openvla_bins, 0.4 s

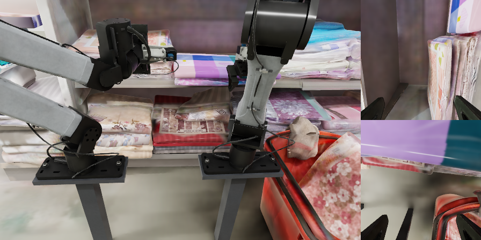R 211 -108 732, -10 58 81, 98 -6 17, 92. L -113 -230 666, 14 -57 81, -1 81 58, 92. Camera 319, 3 -84 -54

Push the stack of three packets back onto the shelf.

120 137 137 128 128 128 255 131 128 128 128 130 128 255
